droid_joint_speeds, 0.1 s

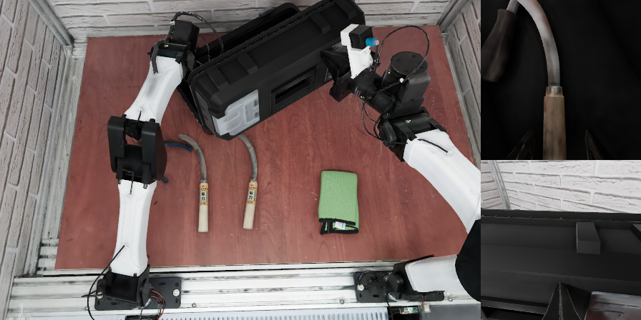R joints 13 89 61 17 -26 -5, 461 -132 283, 77 61 -19, 62 -79 -2, 0. L joints -12 152 137 -56 27 65, 549 106 37, 17 -51 -84, -98 -16 -10, 50. Camera 10 50 915, 33 1 -94, -3 -100 -2

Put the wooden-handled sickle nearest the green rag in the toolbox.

[0.00, 0.00, 0.00, 0.00, 0.00, 0.00, 1.00, 0.12, -0.26, 0.23, -0.25, 0.51, -0.29, 0.47]
